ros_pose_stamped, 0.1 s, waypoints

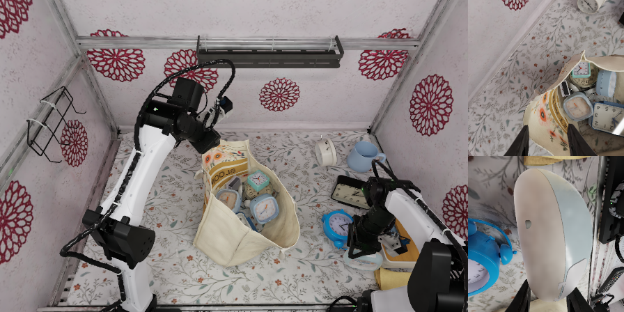R 171 -291 98, -22 22 -95, -93 25 28, 36. L 410 118 321, 49 -35 -80, -75 -63 -18, 41. Camera -128 62 891, 64 -1 -77, -1 -100 0
right_pose: {position: {x: 0.1711, y: -0.2905, z: 0.0977}, orientation: {x: 0.590, y: -0.792, z: -0.157, w: 0.023}}
right_gripper: {position: 0.0363}
left_pose: {position: {x: 0.4103, y: 0.1184, z: 0.3212}, orientation: {x: 0.847, y: -0.426, z: 0.314, w: 0.051}}
left_gripper: {position: 0.0411}

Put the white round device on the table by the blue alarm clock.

right_pose: {position: {x: 0.1767, y: -0.2918, z: 0.1009}, orientation: {x: 0.597, y: -0.789, z: -0.146, w: 0.012}}
right_gripper: {position: 0.0254}
left_pose: {position: {x: 0.4105, y: 0.1188, z: 0.3214}, orientation: {x: 0.846, y: -0.426, z: 0.315, w: 0.048}}
left_gripper: {position: 0.0413}
